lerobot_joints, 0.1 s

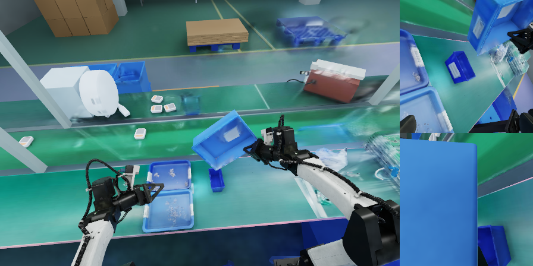R joints 10 87 65 -17 -27 49, 410 -163 215, 61 56 -56, -15 -62 -77, 6. L joints 13 63 34 -12 64 -14, 282 217 199, 52 -80 -30, -40 -53 75, 93. Camera -54 51 850, 68 -2 -74, -7 -100 -3
{"right_j1.pos": 9.6, "right_j2.pos": 86.8, "right_j3.pos": 65.1, "right_j4.pos": -17.5, "right_j5.pos": -26.6, "right_j6.pos": 49.4, "right_grip.pos": 7, "left_j1.pos": 12.5, "left_j2.pos": 62.7, "left_j3.pos": 34.0, "left_j4.pos": -12.1, "left_j5.pos": 63.5, "left_j6.pos": -13.6, "left_grip.pos": 99}

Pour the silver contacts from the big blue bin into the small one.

{"right_j1.pos": 17.4, "right_j2.pos": 77.6, "right_j3.pos": 56.4, "right_j4.pos": 0.0, "right_j5.pos": -10.3, "right_j6.pos": 39.0, "right_grip.pos": 0, "left_j1.pos": 12.5, "left_j2.pos": 62.7, "left_j3.pos": 34.0, "left_j4.pos": -12.1, "left_j5.pos": 63.5, "left_j6.pos": -13.6, "left_grip.pos": 100}
